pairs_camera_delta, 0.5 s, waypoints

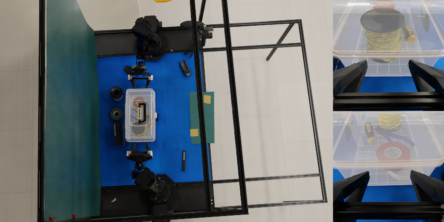R -163 -134 2582, -2 99 10, -100 -2 2, 61. L -158 196 2506, 0 -86 51, 100 -2 -4, 61. Camera 2556, 0 -22 -98

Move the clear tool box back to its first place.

R: position x=+45 y=-2 z=-35 rotation rx=-2.1 ry=+0.0 rz=-1.1 grip=-1 | L: position x=+45 y=-15 z=-31 rotation rx=+1.8 ry=-1.0 rz=+0.4 grip=+1
